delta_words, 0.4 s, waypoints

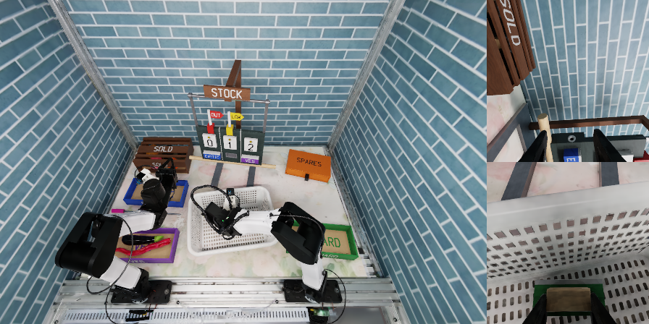R -47 834 426, 3 70 71, 100 -2 -3, 40. L -298 677 555, 1 -1 100, 7 -100 -1, 46. Camera 893, 0 76 64, 100 -1 0

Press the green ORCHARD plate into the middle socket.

R left 2 up 105 near 16 tipnear 11 ccw 3 tipleft 24 close 40 L right 72 up 23 near 85 tipaway 11 cw 17 tipleft 26 open 1
